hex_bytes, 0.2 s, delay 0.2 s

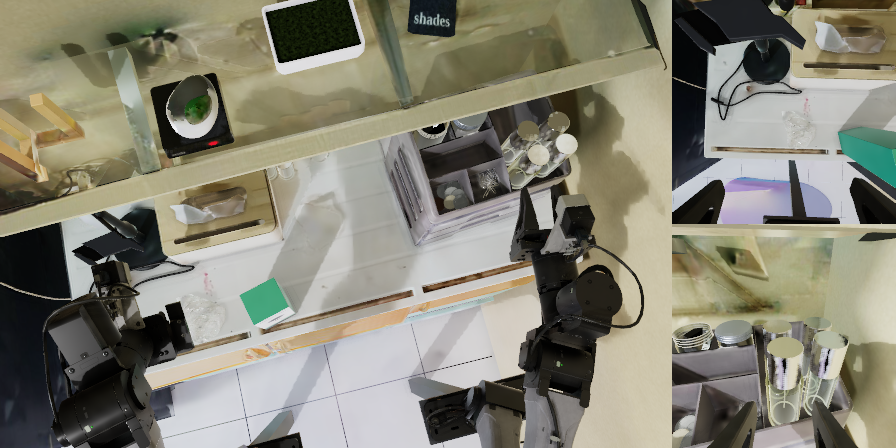R 295 809 224, -7 13 99, 100 0 7, 40. L -272 837 46, -12 89 43, 96 0 27, 92. Camera 1096, 0 98 22, 100 0 0

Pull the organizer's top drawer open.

6E37C47C48988587D9909800800800800800800000
